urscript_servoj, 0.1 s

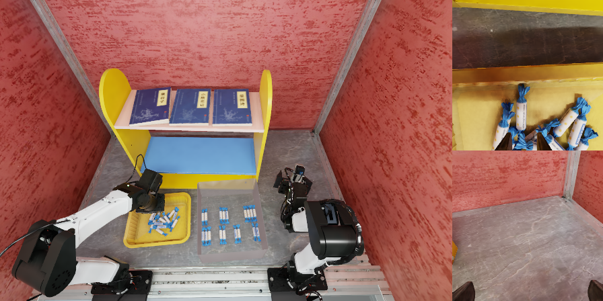R joints -1 91 15 62 11 6, 372 -344 115, 95 -21 -23, -23 -97 -5, 93. L joints -21 79 45 -40 -7 -23, 261 223 69, 30 1 -95, 4 -100 0, 21. Camera -118 -62 887, 63 0 -77, -1 -100 -1
servoj([-0.0157, 1.5863, 0.2547, 1.0901, 0.1917, 0.1042]) # right
rq_move(0) # right
servoj([-0.3722, 1.3756, 0.7792, -0.6917, -0.1223, -0.3997]) # left
rq_move(198) # left

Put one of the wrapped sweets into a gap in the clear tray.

servoj([-0.3821, 1.3521, 0.6918, -0.5783, -0.1419, -0.3739]) # left
rq_move(197) # left
